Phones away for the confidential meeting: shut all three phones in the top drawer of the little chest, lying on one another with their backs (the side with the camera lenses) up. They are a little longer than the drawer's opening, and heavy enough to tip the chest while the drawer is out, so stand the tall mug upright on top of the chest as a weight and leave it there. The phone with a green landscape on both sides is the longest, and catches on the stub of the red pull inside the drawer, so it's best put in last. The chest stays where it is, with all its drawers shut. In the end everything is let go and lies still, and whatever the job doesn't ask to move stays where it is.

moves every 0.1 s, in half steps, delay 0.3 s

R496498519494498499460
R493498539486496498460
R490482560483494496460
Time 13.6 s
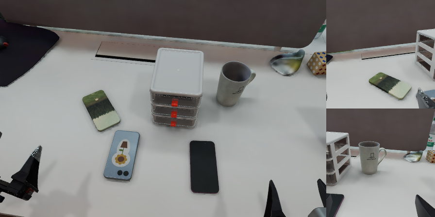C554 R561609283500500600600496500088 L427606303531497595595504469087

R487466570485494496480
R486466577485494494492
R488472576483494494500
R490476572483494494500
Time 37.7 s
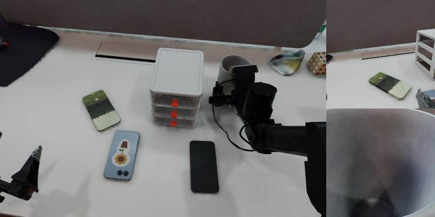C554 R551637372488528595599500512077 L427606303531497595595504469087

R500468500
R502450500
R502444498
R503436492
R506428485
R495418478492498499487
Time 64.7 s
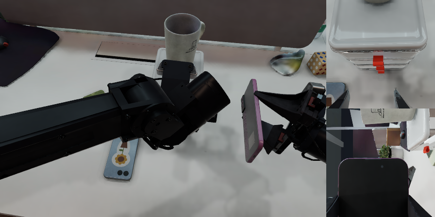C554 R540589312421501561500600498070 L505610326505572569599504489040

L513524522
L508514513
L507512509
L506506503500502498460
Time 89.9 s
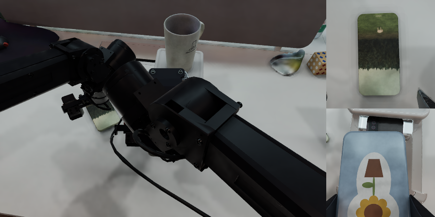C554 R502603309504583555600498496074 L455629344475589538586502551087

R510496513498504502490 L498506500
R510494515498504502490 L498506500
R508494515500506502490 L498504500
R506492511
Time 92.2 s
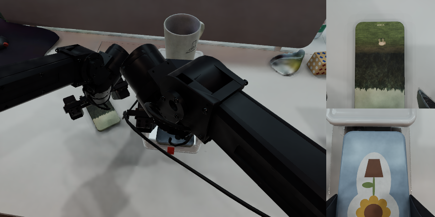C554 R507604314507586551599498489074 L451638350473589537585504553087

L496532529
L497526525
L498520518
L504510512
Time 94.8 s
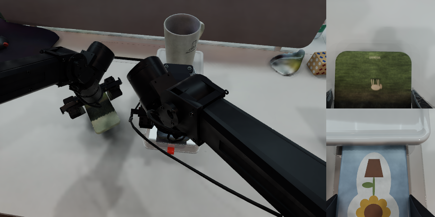C554 R507614324509581557599498488074 L450641351492594534586489550074

R497512506508498501490 L527430488520496451490
R497502504508500501490 L526432486520498451490
R495498505508500501490 L528432484520498451490
R494496503506500499514 L530430484520498451490
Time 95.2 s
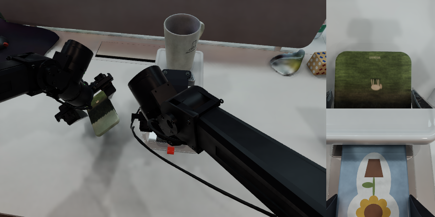C554 R507619325509580560599497488074 L454635345517591538579464551074

R496496503504498499505 L532428484519498449490
R496496503 L532428484519498449490
R496504499 L530428484519498449490
R497502496 L530426482519498449490
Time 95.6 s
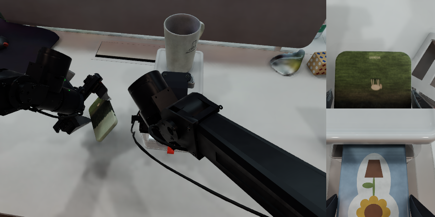C554 R507618326509577563599498488079 L458629339540582542565443550074

R497494496 L530424482519498447490
R497474490496498501506 L532422480521498447490
R496460486496498501506 L530420480521500447490
R493458461498498500507 L526424484520500453490
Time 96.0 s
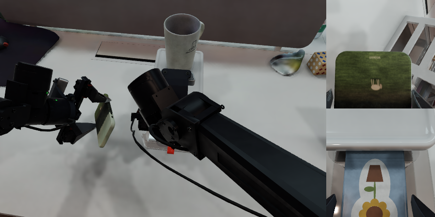C554 R507617326509576564599498488079 L462623332560566546546425548074

R491462437 L523426489519500459490
R492468428502500500500 L519432491518498465490
R499478446 L518438496516500472490
R500484456 L516440496517500474490
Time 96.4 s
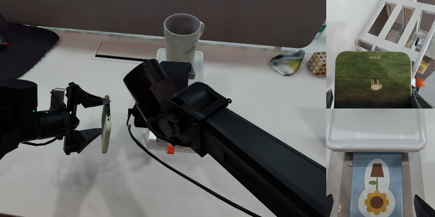C554 R505609322508576565599498490086 L465618326574547549524414545074

R501490462 L514442496515500476490
R501492462500502498500 L512444496515500478490
R502496469 L510444499515500480490
R503496475 L508448499516500482490
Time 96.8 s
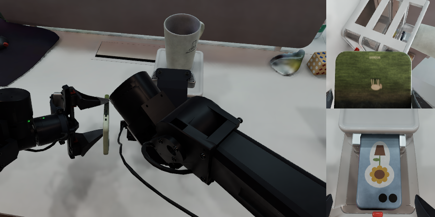C554 R504604313507575566599499490087 L467614324578536551512411544074

R501498480 L508448501516500484490
R502500482 L508450501514500486490
R502500482 L506450501514500486490
R504498481 L506452499514500486490
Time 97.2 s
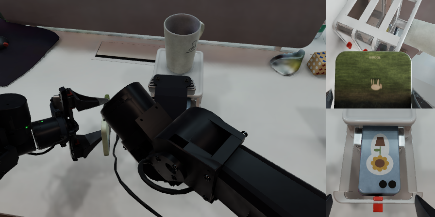C554 R503602308508574567599499490087 L468613323581530551506410543074

R504498483 L506454499514500486490
R505502489 L506454503515500488490
R503504494 L505454505515500490490
R503504496 L505458505515500492490
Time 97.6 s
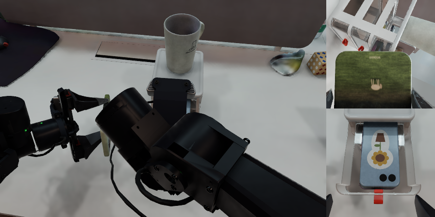C554 R503600305507574567599499490087 L469611322582526551502410543074

R503504496 L503460504513500492490
R504504497 L503460504513500492490
R504504497 L503468504509500495490
R502504498 L503480504506500497490
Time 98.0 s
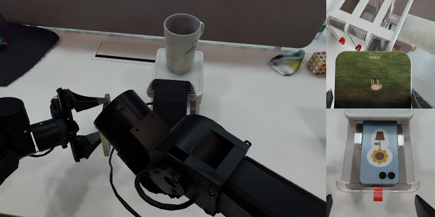C554 R503600304508574567599499489087 L469610322582524552500409541074

L500488502
L500492502
L500496502
hold
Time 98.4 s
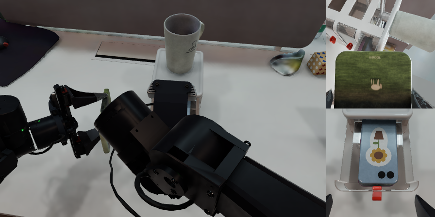C554 R503600304508574566599499489087 L469607322583520552498407538074

hold
hold
R502496498498500514500
R501492494494500529500
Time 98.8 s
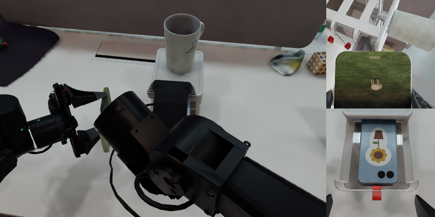C554 R503600304508574566599499489087 L469606322583519553498407537074

R497486494489498542500
R491484495488496546500
R491486491488496546500
R491484491488496546500
R491480491488494548500
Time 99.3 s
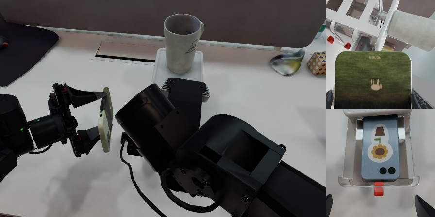C554 R505599302497578563598514488087 L469606322583519553498407537074

R491480491488494548500
R491478491488494546500
R489478491488494546500
R489478491490494548500
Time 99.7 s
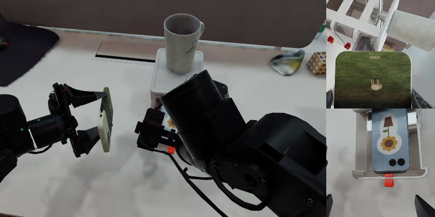C554 R505598301476579557591538487087 L469606322583519553498407537074

R491476491490494548500
R491474491490494548500
R489472491490492548500
R489472491490492548500
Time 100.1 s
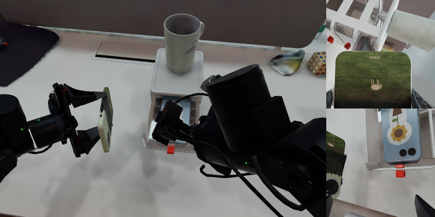C554 R506596299455574550578560483087 L469606322583519553498407537074

R489472491490492548500
R489472491492494547500
R489470491492494547500
R489470493492492545500 L518484481
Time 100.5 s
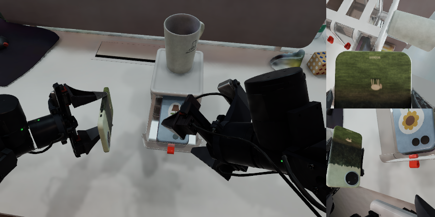C554 R506593298436563545560577477087 L469606322583519553498407537074

R489470495494492545500 L535468463
R489476495496492533500 L532470465
R489474495498494531500 L526474470
R491476495498494531500 L526478470
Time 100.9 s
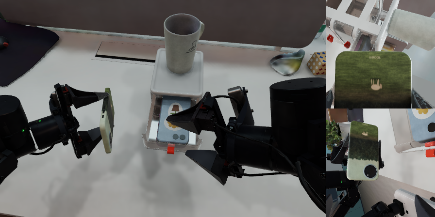C554 R505591297422547541538588471087 L472604320583519553498407537074

R491478495498494531500 L530474468
R493478495501494522500 L518482481
R493480495502494518500 L510488487
R493482495500494518500 L511488488
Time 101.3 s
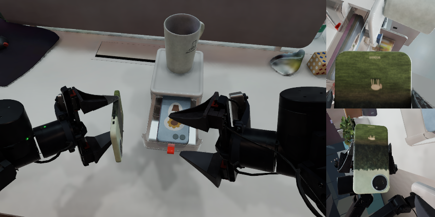C554 R504590297415535539523592467087 L478599314583519552499407536074

R494484497500494516500 L514484484
R494484497502494514500 L512486486
R496486497502494512500 L509490491
R495488495502494512500 L507490493
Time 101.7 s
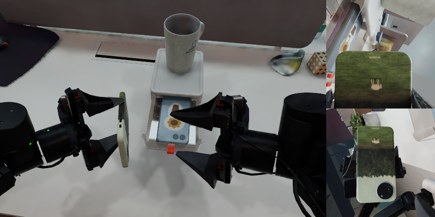C554 R504589296412527538514593465087 L481596311583520552499407537074

R495488495502494512500 L507490491
R496488497504494512500 L507488491
R496488497503494510500 L505490493
R497488496503494506500 L502492498
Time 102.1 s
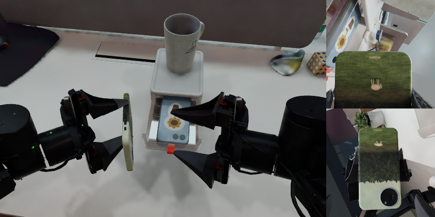C554 R503588296410522538508593464087 L484595308583520552499407537074

R497490494504494503500 L500494500
R497490494504494503500 L498496500
R497490494504494503500 L498496500
R497494496 L498496500
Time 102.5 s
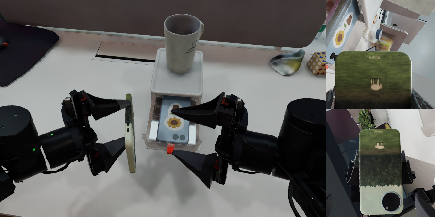C554 R503588297409519537505593463087 L485594307583520552499407537074

hold
hold
hold
hold
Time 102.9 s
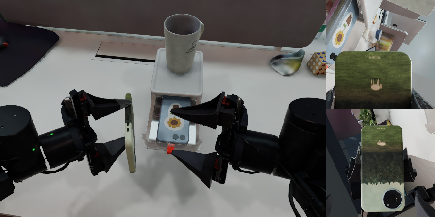C554 R503587296408518536504593465087 L485593307583520552499407537074

hold
R473510506500498502500
R445520509503496504500
R429526514503496504500
R434516519
R439506524
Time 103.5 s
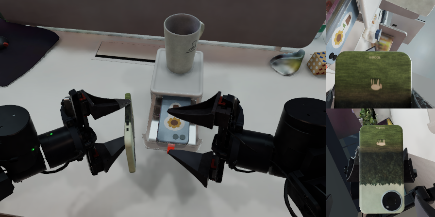C554 R499588296407517534504594465087 L484593307583520553499407537074

R455498522
R468496518
R480496513
R483496510
